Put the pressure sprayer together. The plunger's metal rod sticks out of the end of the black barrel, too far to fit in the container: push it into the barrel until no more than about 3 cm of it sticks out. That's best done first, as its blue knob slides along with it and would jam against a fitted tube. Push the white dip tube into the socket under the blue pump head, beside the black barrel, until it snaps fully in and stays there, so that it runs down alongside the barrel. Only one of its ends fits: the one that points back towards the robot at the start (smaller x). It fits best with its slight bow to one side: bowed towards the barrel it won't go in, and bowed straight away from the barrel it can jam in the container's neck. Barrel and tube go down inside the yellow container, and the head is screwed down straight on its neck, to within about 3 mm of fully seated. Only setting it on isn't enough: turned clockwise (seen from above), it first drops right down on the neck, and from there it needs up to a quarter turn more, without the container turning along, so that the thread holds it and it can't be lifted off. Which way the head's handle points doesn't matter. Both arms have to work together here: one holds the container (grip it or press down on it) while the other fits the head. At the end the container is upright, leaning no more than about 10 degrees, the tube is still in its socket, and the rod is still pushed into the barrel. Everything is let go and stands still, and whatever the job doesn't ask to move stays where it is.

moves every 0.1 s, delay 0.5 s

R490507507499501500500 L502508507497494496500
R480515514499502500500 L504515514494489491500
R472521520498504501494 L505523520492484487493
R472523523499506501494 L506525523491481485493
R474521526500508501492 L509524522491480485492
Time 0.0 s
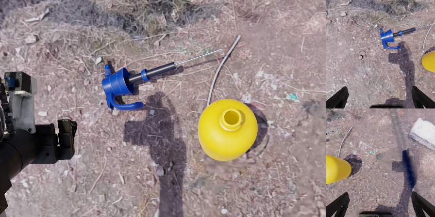C577 R578645270498589545600503499093 L428645273502589546600499499093

R475521527500509500500 L510524521491479484500
R474520528500509500494 L511524520491479484494
R474521527500509500500 L511524519491478485500
R474522526500510501495 L513524518490478485495
R474522526500509501500 L513525517490478486500
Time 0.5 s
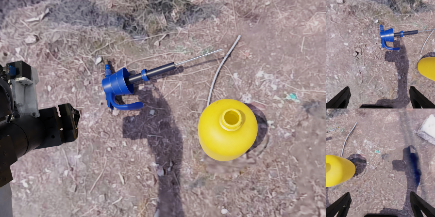C577 R569652275497591542600503500087 L429652279504592538598489514086

R473522526500509500494 L513527516489478486494
R472522526500508500500 L513527515489478487500
R472522525500508500494 L513528513488478488494
R472520525501508500500 L513529512487477488500
R472518526502508501495 L514531510486477489494
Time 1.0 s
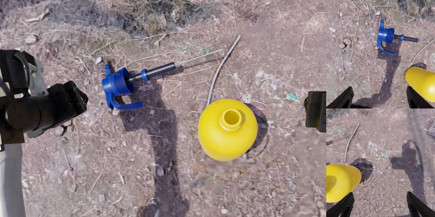C577 R557661284499592539600503494079 L431662286511595528589478540078

R471516528502508501500 L514531509485477489500
R470514529503508501494 L514532508485477490494
R470514529502508501500 L514532506484477490500
R470516527502507500494 L514531505484477491495
R470517526501507500500 L515532504483477492500
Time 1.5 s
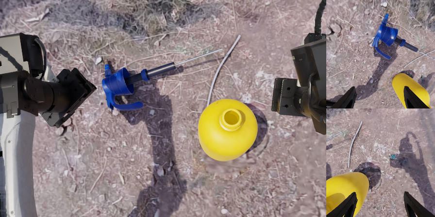C577 R545672291502594535599503488070 L434673293517597519572474565070

R470517525501507500495 L515532502483476493494
R470518525501507500500 L515532501483476493500
R470518524500507500494 L514531500483476494494
R470519524500507500500 L514532498482476494500
R473519521500506500494 L514532496481478495495
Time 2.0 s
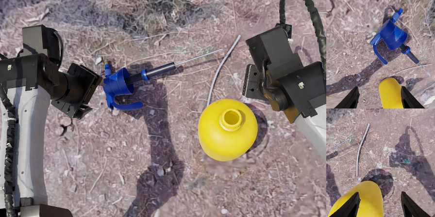C577 R532681301503594533598503482062 L438685297523597509549480585062

R478518515499506499500 L514529494482480495500
R483515511498505498500 L512524493484483496500
R489508507499504498500 L509514494488488497500
R492507505499504498500 L508512493490490498500
R494508503498503497500 L508511493490491498500
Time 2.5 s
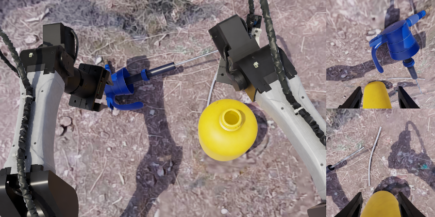C577 R518690312503595532597505476053 L442699300529596499521495598053

R493508504498503497500 L509511493490492498500
R493510503498502497500 L508512491490493498500
R495510500498502497500 L507511491490493498500
R495509500498502497500 L507510492491494498500
R495507502498502497500 L507510491490494497500
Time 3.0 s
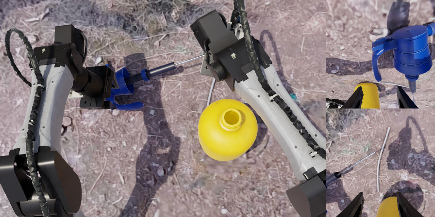C577 R513694316503595532596506472051 L444705300531595494506504600051

R494508502499502497500 L507511491490494497500
R497508499498502497500 L507508491491496498500
R500507496498501497500 L506504491493497498500
R501504497499501497500 L505502492494498498500
R501504498499501497500 L505502492494498498500
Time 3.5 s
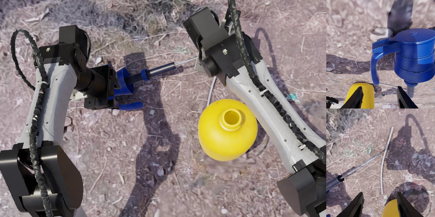C577 R509696318503595531595506471051 L445708301532594492500509600051

R501503498499501497500 L504502491494498498500
R501503498499501497500 L504502491494499499500
R501503498 L504502491494499499500
R501505498499501497500 L504502491494499499500
R501505498499501497500 L504502490494499499500
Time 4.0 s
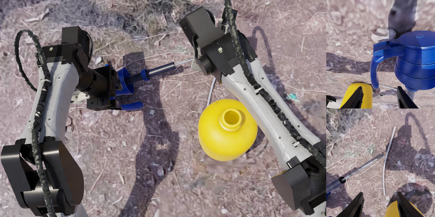C577 R508697319504595530595506470051 L446709300533594491497511599051

R501505498499501497500 L504502490494499499500
R501505498499501497500 L504502490494499499500
R501505498499501497500 L504502490494499499500
R501505498499500497500 L504502490493499499500
R501504499 L504502490494499499500
R500502499 L503502490494499499500
L503501490494499499500
L503501490494499498500
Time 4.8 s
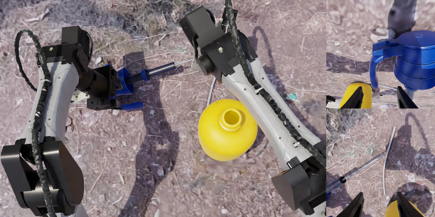C577 R509697319504595530595505470051 L446709301534594491497511599051

L503502490494499498500
L503501490494500499500
L503502490494500499500
L502502490494500499500
L503501490494500499500
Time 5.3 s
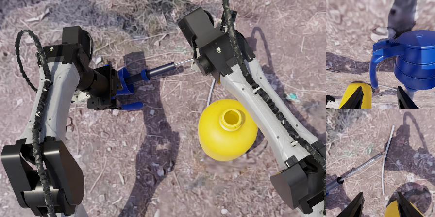C577 R509698318506595529595504470051 L446709301534594491496511599051

L503502490494500499500
L502502490494500499500
L502502490494500499500
L511513487492500499493
L519525483490501499493
L519526483490501499500
L517529485492500499500
L512526489495498499500
L507519492496498499460
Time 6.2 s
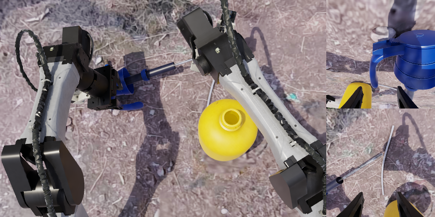C577 R509698318507595529595503470051 L446709301534594491496511599050

L504512494497498499460
L503506496497499499476
L503505495497499499487
L503505496497499499487
L503505495497499499487
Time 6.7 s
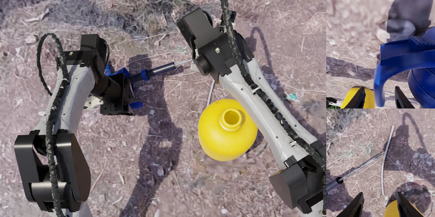C577 R509698318507595529595503470051 L452718297534593485498517599034

L494495503500503504490
L485486510503506509490
L482482512504507511490
L477474515506510513490
L474470513506511515490
L476473509504510514490
L475470510505511516490
L474466511505512517490
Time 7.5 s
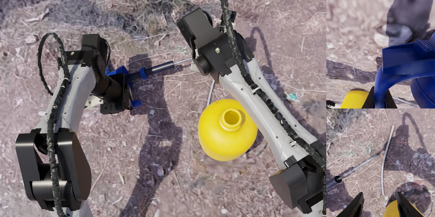C577 R509698318507595529595503470051 L450718299530595486499515599014

L478470509504511515490
L479466511506512516490
L479465511506513518490
L483470507504511515490
L483465512507512517490
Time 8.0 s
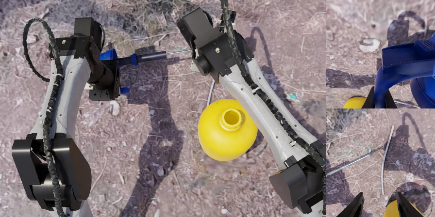C577 R509698318507595529595503470051 L443710306513599494507505600014

L482462512508513519490
L482455515510514522490
L483449518512515524490
L485445517514516525490
L486443515514516525490
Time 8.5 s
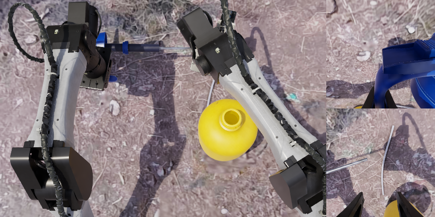C577 R509698318507595529595503470051 L437699313495600503520498598014

L488440514516515525490
L490436516519515525490
L493435516521514525490
L495438514520514525490
L498442512520514525490
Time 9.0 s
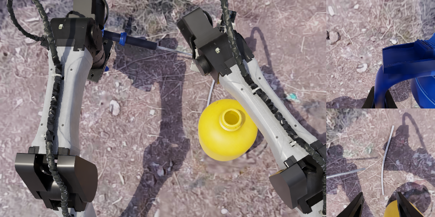C577 R509698318507595529595503470051 L434689318474596513539498592014

L499444512520513525490
L502445510521513525490
L504443510523513524490
R500512498496500502493 L507444508525513524490
R499523495493500504493 L508443507526512523490
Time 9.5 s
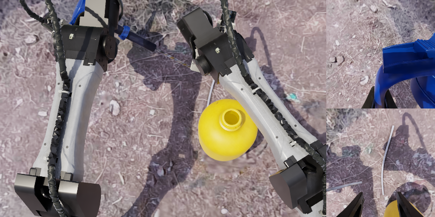C577 R509698318507595529595503470051 L435675321456583534559498581014

R499535493489499505492 L511444505527512522490
R498543490486499506500 L513444504527511522490
R499544491485499506494 L513446502527510520490
R500539491486499506500 L511448502526508517490
R500532491488499506500 L509450502525506513490
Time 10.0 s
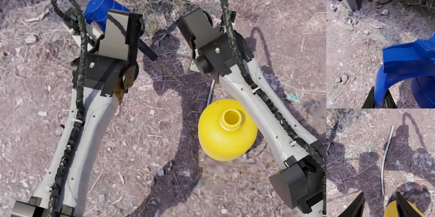C577 R508698318506596529595503470046 L439669320448568552574506567014

R499520493492499505500 L503451503523502508490
R499516493493499505500 L503453502521501505490
R500516493493499504500 L503455501520501504490
R502519493493499503500 L503458498519501503490
R503520493492499502500 L503460497518501503490
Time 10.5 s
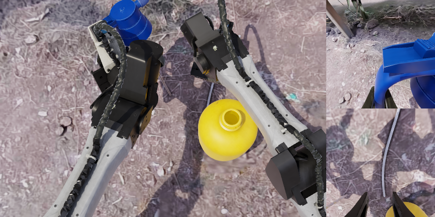C577 R507712315500599515595504469037 L447665317447544572584519550014

R504520493493499502500 L503460498518500502490
R503518493493499502500 L503460498518500501490
R503515493493499503500 L503461497518500501490
R503512494494499502500 L501462497517500499490
R503510495495499502500 L499462498516498497490
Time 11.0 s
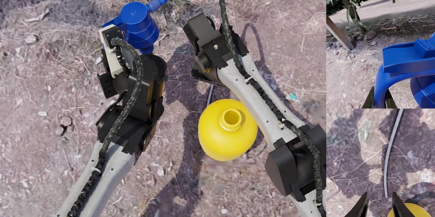C577 R506716315496599510595507469037 L449662316449533579586524545014

R503507496496499501500 L497463499515497496490
R502505496497499501500 L497465499514497495490
R503504496497499501500 L497466499513497495490
R502504497497499501500 L497467499513497495490
R503504496497499501500 L497467499513497495490
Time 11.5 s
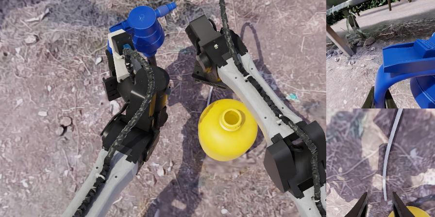C577 R506719314495600506595507469037 L451661316450527582586528543014

R503504496497499501500 L497467499513498495490
R502504497497499501500 L497467499513498495490
R503504496497499501500 L497467499513498495490
R503504496497500501500 L497467499513497495490
R502504497 L497467499513497494490
R503504496497500501500 L497467499513497494490
R503504496497500501500 L497467499513497494490
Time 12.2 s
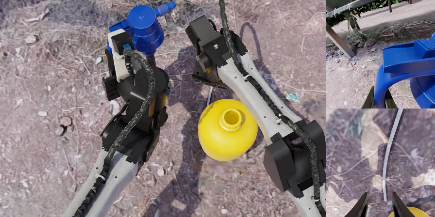C577 R506720314495600506595507470037 L451660316450526583586528543014

R503504496497500501500 L497468499513497494490
R503504496497500501500 L497467499513497494490
R503504496497500501500 L498469499512498494490
R503504496 L498472500511498495490
R503504496 L499474500511498495490
R501503497 L499475501511498495490
L499475501511498495490
L499476500510498495490
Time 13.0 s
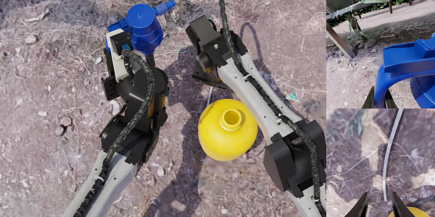C577 R506720314494600505595507470037 L451659315449524583586527544014

L499476500510498495490
L499477500510499496490
L499477500510499496490
L499477500509499495490
L499478500509499496490
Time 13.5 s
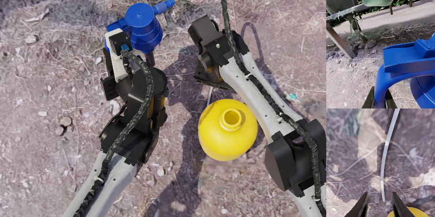C577 R507721313494600504595507469037 L451658316449524583586526545014

L499478500509499496490
L499478500509499496490
R500507500499500501495 L498492498510499496490
R500513500497500501495 L498506495511500495490
R499519500496500501495 L497519494511500496490
R500522500495500501500 L498522495511500496490
R500517502 L500523499510500496490
R500509504 L501529502509500496490
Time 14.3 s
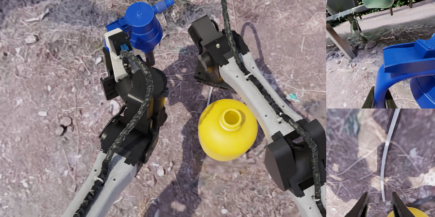C577 R507721313494600504595507470036 L451658316449523583586525545014

R499501505 L502522504507500497490
R499503504 L502526504506500497490
R500506502 L502528504506500497490
R501507501 L502524503506500498490
R502509499500500501495 L501527503505500498490
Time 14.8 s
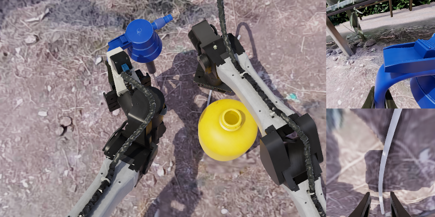C577 R507729312494600498595505470031 L449669312450520584586521546014

R501509500500500501495 L501524502505500498490
R501509500 L501524502505500498490
R501509499 L501517502504500498490
R501510498 L501513502504500498490
R501511499 L501511502504500498490
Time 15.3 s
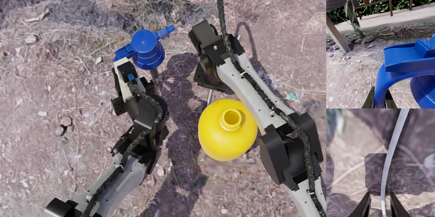C577 R506731313493600499595507470029 L449683313450518585586520547014

R501512499 L500512501504500498490
R501513499 L500513500503500499490
R501514499 L500511500
R501514499 L500510501
R501515498 L500510500
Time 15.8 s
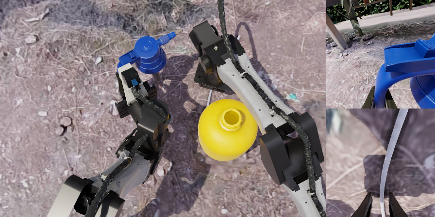C577 R507731313493600499595507470026 L450691313450518585586519547014

R501516499 L500511500
R501516499 L500510500
R501516499499500500474 L500507500
R501516499499500500474 L500506500
R499516499499500500490 L500506499
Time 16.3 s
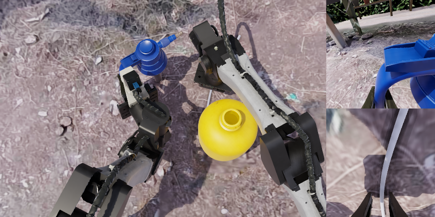C577 R507731313493600500595507470026 L450695313450517585586518547014

R500515499 L500506499
R500515499 L500506499
R500515499 L500506499
R500515499 L500505499
R500515499 L500505500
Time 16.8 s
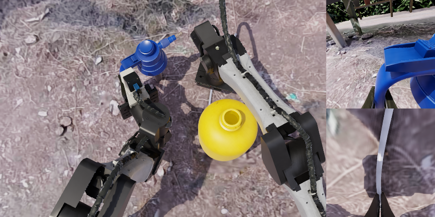C577 R508731313493600500595506469004 L450696313450516585586516548014

R500515499 L501505500
R500515499 L500505500
R500515499 L501505500
R500515499 L501505500
R500515499 L500505500
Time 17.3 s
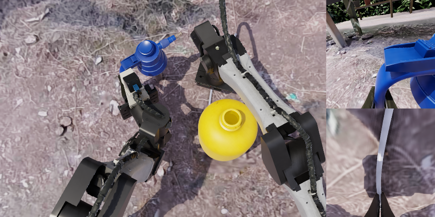C577 R508731313493600500595506469004 L449696313450515585586515548014

R500515499 L500505500
R500515499 L500504500
R500515499 L501505500
R500515499 L500505500
R500515499 L501505500
R500515499 L501505500
R499515499 L501505500
R500515499 L500505500
R500515499 L500505500
R500515499 L500504500
R500515499 L500504500
R500515499 L500504500
R500515499 L500504500
R500515499 L501504500
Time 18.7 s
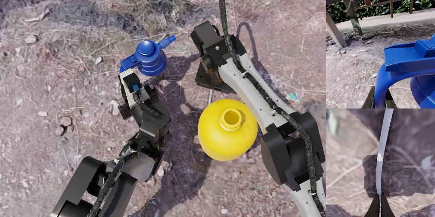C577 R508731313493600500595506469004 L449696313450515585586515548014

R500515499 L501504500
R500515499 L501504500
R500515499 L501504500
R500515499 L500504500
R502502506501500501497 L501489500
R505489512502500502497 L501475500
R511476516503503505497 L507462501499503500490
R518464518503506508497 L513450504502504498490
R530454514501512511497 L522443508508506495490
R536442512500515515497 L528439511512507493490
R537431508501518518497 L531439509513508492490
R536427505501519520497 L531439508513508492490
R533430499500520521497 L531436506514508491490
R530435495499519521497 L531433504515508490490
